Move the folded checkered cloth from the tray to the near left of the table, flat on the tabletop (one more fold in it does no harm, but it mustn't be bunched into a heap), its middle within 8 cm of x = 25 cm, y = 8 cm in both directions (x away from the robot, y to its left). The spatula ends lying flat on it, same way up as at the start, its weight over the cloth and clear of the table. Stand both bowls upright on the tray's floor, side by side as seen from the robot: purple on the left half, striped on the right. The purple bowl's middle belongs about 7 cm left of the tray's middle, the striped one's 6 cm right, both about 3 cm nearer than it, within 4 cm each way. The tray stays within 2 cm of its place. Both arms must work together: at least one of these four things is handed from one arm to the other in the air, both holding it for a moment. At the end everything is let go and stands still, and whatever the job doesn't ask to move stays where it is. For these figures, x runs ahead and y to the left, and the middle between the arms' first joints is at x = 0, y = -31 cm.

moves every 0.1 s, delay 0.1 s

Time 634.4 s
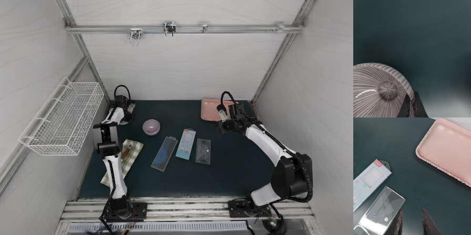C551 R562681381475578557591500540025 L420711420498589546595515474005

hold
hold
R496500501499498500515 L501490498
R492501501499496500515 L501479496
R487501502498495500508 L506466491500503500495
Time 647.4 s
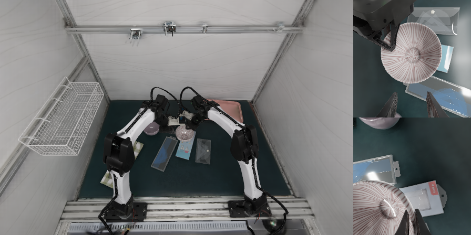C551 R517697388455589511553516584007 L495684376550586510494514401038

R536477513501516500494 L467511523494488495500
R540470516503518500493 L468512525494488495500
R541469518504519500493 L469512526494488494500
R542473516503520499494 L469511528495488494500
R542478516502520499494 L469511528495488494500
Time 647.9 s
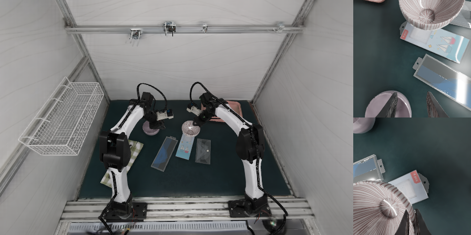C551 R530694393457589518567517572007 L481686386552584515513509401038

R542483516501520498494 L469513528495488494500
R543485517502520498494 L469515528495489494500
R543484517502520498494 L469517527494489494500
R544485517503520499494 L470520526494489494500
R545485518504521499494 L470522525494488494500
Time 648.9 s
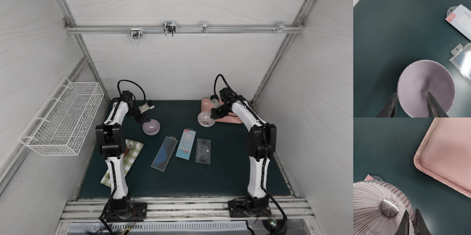C551 R558692405470590532592518535007 L456695406554580524544497410038

R544496521504522498494 L490514512498496497500
R541498519503520498494 L493511511499497497500
R544501520502521498494 L496510508
R545504522502522497494 L498510505
R541505522502520497494 L499509504
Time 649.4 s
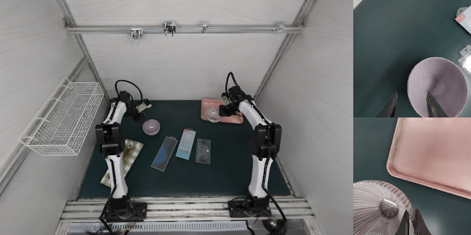C551 R574692411479589540598518510007 L452697410555579526550494413038

R543506524503521497494 L499509503
R546505525503522497494 L499509503
R543502524503520497494 L499509503
R546502525503521497494 L499509503
R547503524503522497494 L499505502
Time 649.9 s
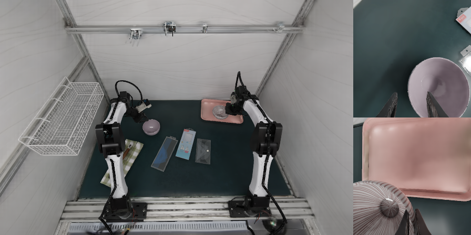C551 R586696417489590543598518489007 L452698410556579526550494414038

R544504521502521497494
R546506519501522496494 L500498501
R548507518500522496494 L501498501
R546507516500521496494
R540513512499518497494
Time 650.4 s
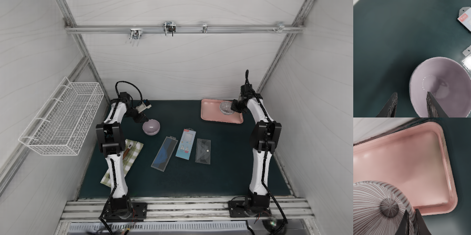C551 R602698426500588547592519465007 L452700411556579526550493414039

R533518507499515497494
R526520505499512497494
R519513504499509496494
R515512505501506496494
R513510505502505496494
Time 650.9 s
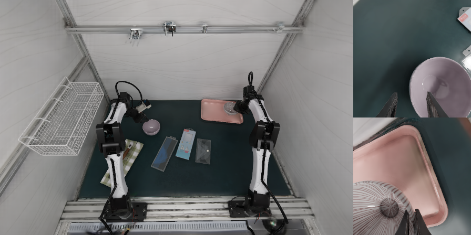C551 R610705427505590544586518452007 L452700411556579526550493414039

R513509505502504496494
R512507504502504496494
R512506504502503495494
R512509503502503495494
R512510502501503495494
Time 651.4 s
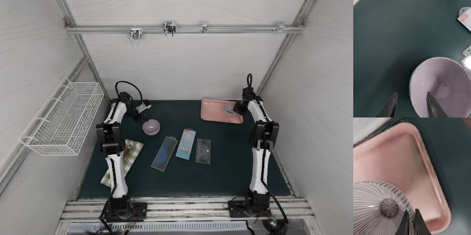C551 R610708428506590544586518452007 L452700411556579526550493414039

R512506503502503495494
R512502504503503495494
R512503504502503496494
R512501503502503496494
R512498504502503496494
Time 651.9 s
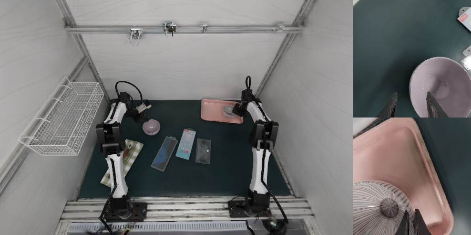C551 R610712428506590543586518451007 L452700411556579526550493414039

R512498503502503496494
R512498503502503496494
R512499503502503496494
R512499503502503496494
R511499502501503496494
R508500500500502497494
R504501500
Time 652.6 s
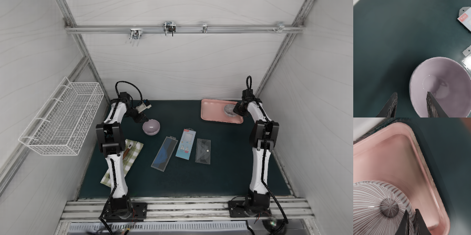C551 R612711429508589545585517450007 L452700411556579526550493414039

hold
hold
hold
hold
hold
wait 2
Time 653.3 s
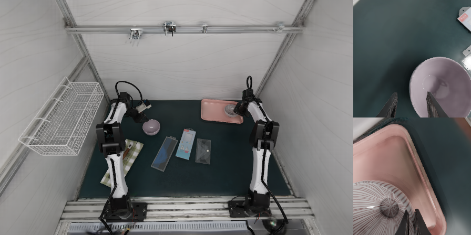C551 R613711429511589545585515449007 L452700411556579526550493414039

R498498501
R499497501
R499497500
R498498500
R498499499
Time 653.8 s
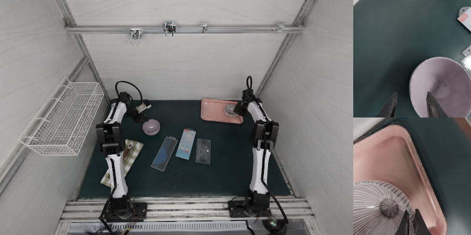C551 R613711429511589545585515449007 L452700411556579526550493414039

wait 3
R500500499500500500533 L502502501
R500499499500500500533 L505505502
R500499500501500500524 L508509504
L511514506
R500494499 L512519505
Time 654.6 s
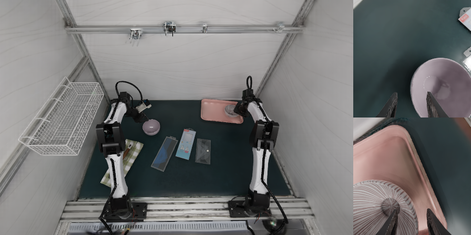C551 R613711429511589545585516449039 L452700411556578527550494413039

R499489497 L510525504
R499482497 L505528501496499500500
R500476497 L502529501495499500500
R500474497 L501528499495499500500
R499483495 L501525498495499500500
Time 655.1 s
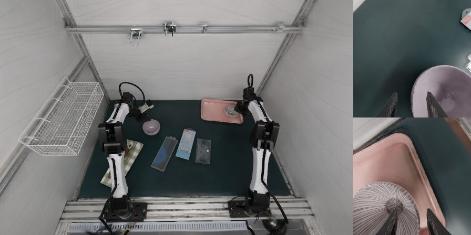C551 R613706430511588547585517450039 L455702413557578528549496413039

R498490492496500501500 L501522498496499500500
R499491492496500501500 L501521498496499500500
R499491494497500500500 L501522498496499500500
R499499493496500501500 L501523497496499500500
R498506492494500501500 L501522497496499500500
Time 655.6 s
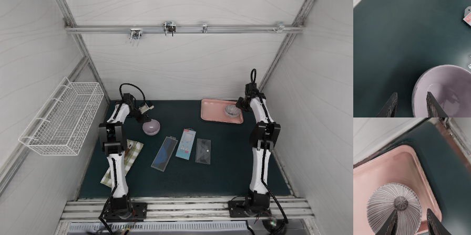C551 R614698431511586549585517450039 L455704413557578528549496413039

R499505493495500501500 L501522497495499500500
R499506494495500501500 L501520498496499500500
R499512493494500501500 L501520498496499500500
R499515494494499501500 L501519498496499500500
R499517494494499501500 L501519497495499500500
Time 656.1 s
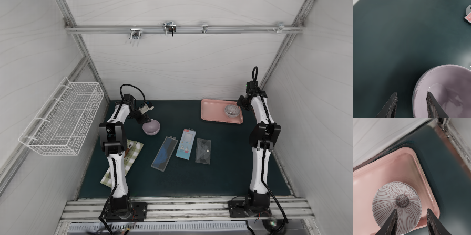C551 R613694430511586549585517450039 L455705414556578528549496413039

R499518495495500501500 L501519496495499500500
R499517495495500500500 L501519496495499500500
R499516496495499500500 L501516496496499500500
R499516496495500500500 L501510498497499500500
R499514496496500501500 L501503500
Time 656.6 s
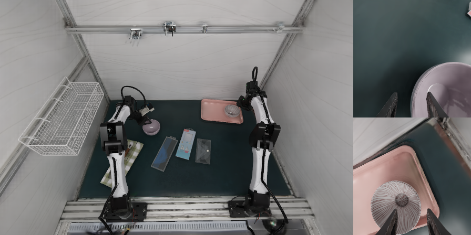C551 R613695430511587548585517450039 L455709413557578526549493413039

R500506498
R501497499 L500498501
R500496500 L500498501
R499496500 L499498501
R499496500 L499498501
R500497500 L500498501
R500496500 L500498501
R500497500 L500498501
R500496500 L500498501
R500496500 L500498501
R500496500
R500495501
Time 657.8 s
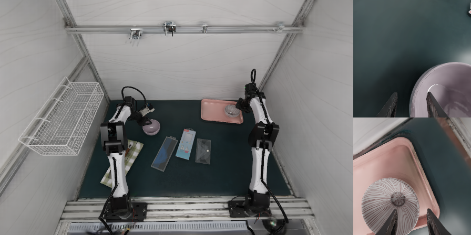C551 R613700428510589544585515449039 L455710412556579525550492414039

R500494501
R500492502
R500493502
R501493502
R501493502
R500494502
R500495502
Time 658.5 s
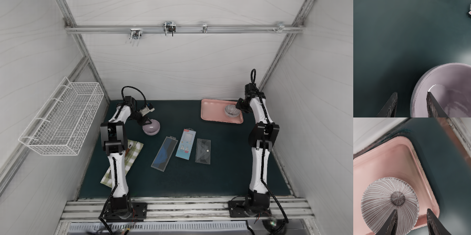C551 R613700428510589543585515449039 L455710413556579526550493413039

R500497501
R501498501
R500498501
hold
hold
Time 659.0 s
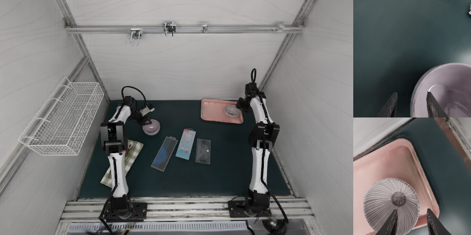C551 R613699429511589544585516449039 L455710413556579526550493413039

hold
L500500499500500500461
L500500500500500500461
L500500500500500500482
L500500500500500500493
L500500500500500500493
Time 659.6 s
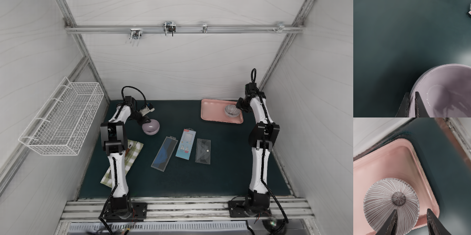C551 R613699429511589545585516449039 L455710413556579525550492414007

L500500500500500500493
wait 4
R500487494500496499500 L500497500
R499473488501493499500 L500495499
R499466485501491499500 L500493499
R498462479501486498500 L500489500
R499468475499483498500 L500485500
R500479474497481498500 L501482501
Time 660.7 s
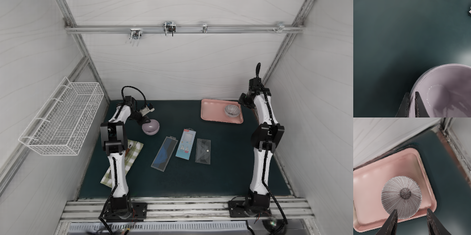C551 R612686427508586551588518455039 L455710413556579525550492414007

R491486473497477498500 L503478500
R481491470497474498500 L505475498502501499493
R467500470497471498500 L510475495501503499493
R459502475500470497500 L515473492502505498493
R468506486501476498500 L514473494503505498493
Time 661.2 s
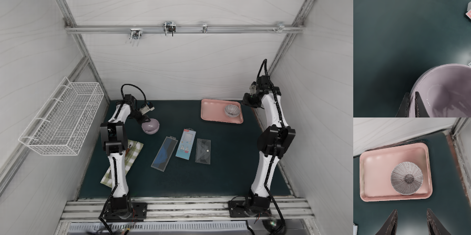C551 R608674416496585553597516480039 L455707412555580524550492414007

R463512491502477498500 L516475493503505498493
R461517493502477498500 L518474492504506498493
R464521491501479498500 L517473493504506498493
R459517491503478499500 L520472492505507498493
R458515491504478499500 L520471491505507497493
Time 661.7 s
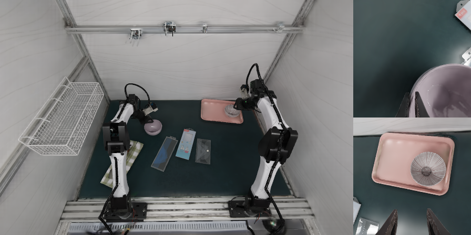C551 R594676411484584552599515506039 L461707409556581518544490411007

R461515491504479499500 L519471492505506497493
R458514490504479499500 L519470491505506497493
R457515488504478499500 L520471489505507497493
R459515487503479499500 L520472489504507497493
R458513485503479499500 L521473487504507497493
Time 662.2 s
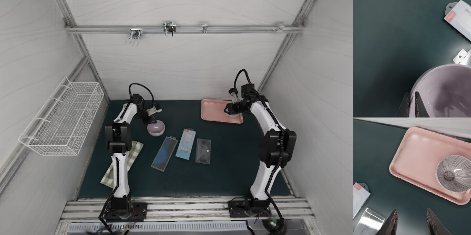C551 R578679407473582551595512530039 L467705407557581516538491408007

R457513483503479499500 L521475487503507496493
R458513481502479499500 L520475487503506496493
R456513479502479499500 L520474487503506496493
R457512478502479499500 L520474486503507496493
R457513476502479498500 L521474486503507496493
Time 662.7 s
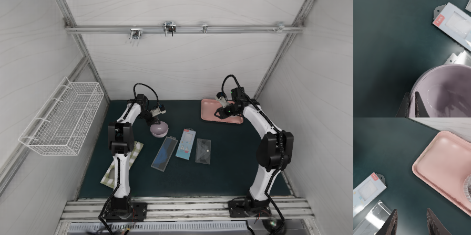C551 R564680402464580548586509550039 L473705404557581512532491406007

R457512475502479499500 L521474486503507496493
R458512475502479499500 L521474486503507496493
R458512474502479499500 L520474486503507495493
R470512480501484499500 L515474489503505495493
R470512479500484499500 L515474489503505495493
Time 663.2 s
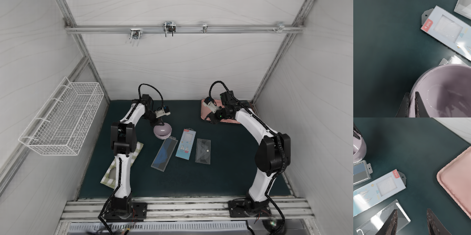C551 R545680393453578541570505571039 L480704401558581507524492403007

R468513478500484499500 L517473488503505495493
R463513474501482499500 L520473486503506495493
R470513478500485499500 L518473487502505495493
R470512477500484499500 L517473487502506495493
R469511477500484499500 L517474487502506495493
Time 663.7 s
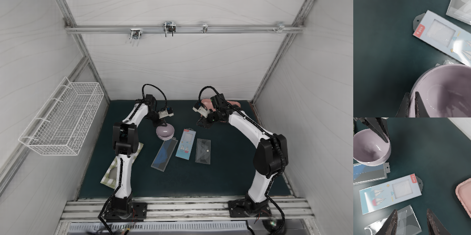C551 R532681386447578535557502582039 L484704398558582504519492402007

R464511474501482498500 L518473487502506495493
R470511477500485499500 L517472490503505494493
R470511477500484499500 L518472490503505494493
R470510477500484499500 L518471491503506494493
R465510475500482498500 L519470490503506494493
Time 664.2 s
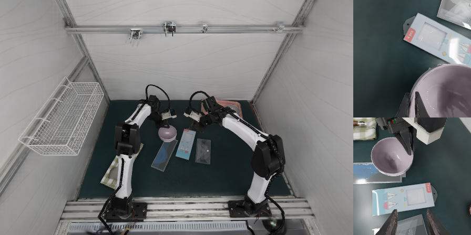C551 R521681379443577528542498591039 L489704395558582500513491401007

R470510479500484498500 L517471491503505494493
R469512479499484498500 L518474490502505494493
R470518478498484497500 L518475489502505495493
R468522477497484496500 L518475489502506495493
R472524478496485496500 L516475491502505494493
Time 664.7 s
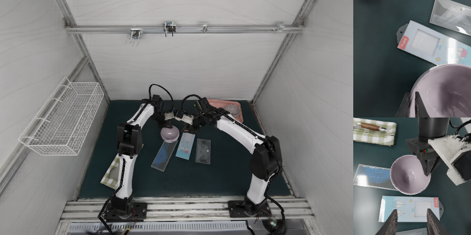C551 R508677373438575523525492596039 L493702393558582498508492401007

R477524481495487495500 L514476492502504494493
R482524484495489495500 L512478492501504495493
R484524486495490496500 L511479492501503495493
R486525486495491496500 L511479492501503495493
R487525486495492496500 L511482493501503495493
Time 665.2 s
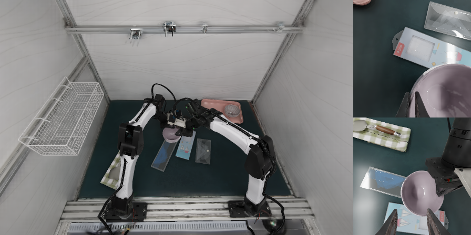C551 R499676368436575517513489599039 L497700391558581496504493400007

R490524489495493496500 L508482494501503495493
R492524491495494496500 L508482494501503495493
R492524491495494495500 L508482494501502495493
R491525491494494495500 L509482494500502495493
R490525490494493495500 L509483494500502495493
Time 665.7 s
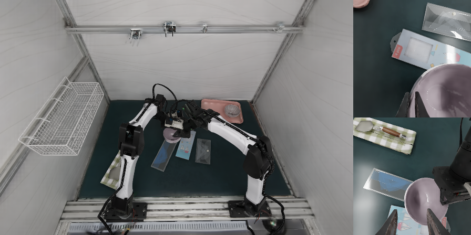C551 R496676365436575514508488599039 L498700391558581496502493400007

R493526491494494495500 L508482494500502495493
R497526492494495496500 L507484495500502495493
R499526493494496496500 L506484495500502495493
R499525494494497496500 L506485495500502495493
R499525494494497496500 L506486495500501495493
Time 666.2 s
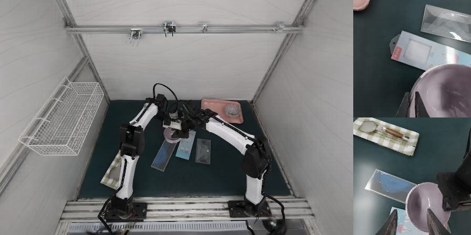C551 R494676365436576513505488599039 L499699390558581495501493400007

R499525494494497496500 L506487496500501495493
R499523494494497496500 L504488497500501496493
R500518495496498497500 L503489498
R501509496498499498500 L501491499
R501502497 L500493500
